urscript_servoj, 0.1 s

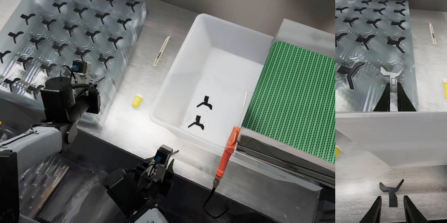R joints 63 120 57 8 54 50, 310 75 16, 88 -8 -48, -9 -100 0, 38. L joints 19 99 41 24 6 4, 421 357 69, 81 16 -56, 20 -98 1, 13. Camera 151 0 781, 36 15 -92, 38 -93 0
servoj([1.0954, 2.0957, 0.9869, 0.1444, 0.9495, 0.8690]) # right
rq_move(149) # right
servoj([0.3342, 1.7264, 0.7077, 0.4160, 0.1132, 0.0737]) # left
rq_move(220) # left

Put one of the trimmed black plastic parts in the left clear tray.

servoj([1.0920, 2.1130, 0.9834, 0.1483, 0.9506, 0.8670]) # right
rq_move(145) # right
servoj([0.3328, 1.7394, 0.7276, 0.4156, 0.1079, 0.0648]) # left
rq_move(237) # left
